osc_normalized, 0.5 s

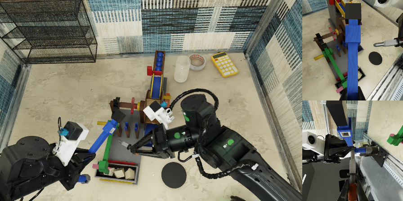R 170 -11 305, -12 96 -26, 3 -26 -97, 12. L 169 117 278, 46 -56 -69, -68 -72 14, 14. Camera 19 -46 827, 49 -2 -87, -5 -100 -1

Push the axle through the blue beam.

[0.019, 0.039, -0.023, -0.014, 0.030, 0.018, 1.00, 0.000, 0.000, 0.000, 0.000, 0.000, 0.000, 1.00]
